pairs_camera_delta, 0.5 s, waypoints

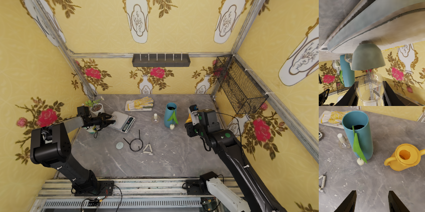R 172 104 638, -19 -5 98, 96 -22 18, 46. L -339 96 832, 72 -5 69, -47 -76 44, 34. Camera 800, -1 -64 -77

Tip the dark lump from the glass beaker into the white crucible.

R: position x=+0 y=+0 z=+0 rotation rx=+0.0 ry=+0.0 rz=+0.0 grip=-1 | L: position x=-1 y=-6 z=-15 rotation rx=-12.8 ry=-26.6 rz=+20.4 grip=-34
